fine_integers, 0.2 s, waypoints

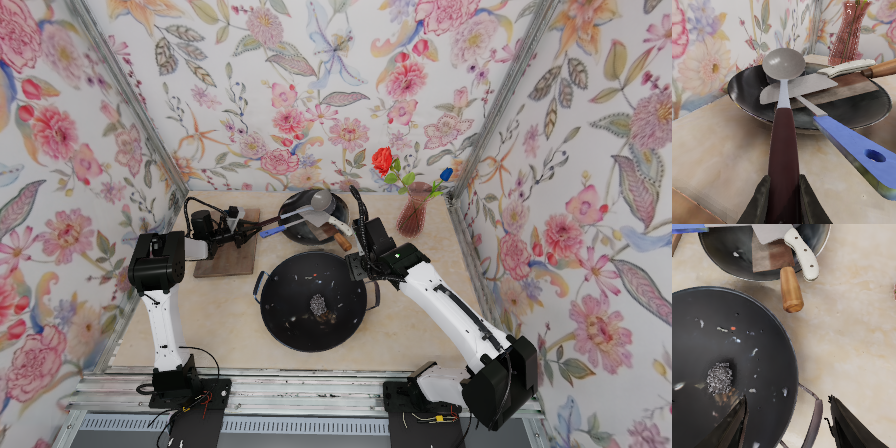R 295 -144 202, 53 19 -83, 35 -94 0, 64. L 515 214 75, 48 -86 -16, -87 -49 4, 21. Camera -124 -72 875, 64 0 -77, 1 -100 1
29458,-14397,20234,-28622,-5171,-8864,6382,51454,21432,7542,17334,-9698,14362,2065

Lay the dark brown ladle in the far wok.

29458,-14396,20234,-28622,-5171,-8864,6396,51496,21149,7353,17317,-9958,14692,24
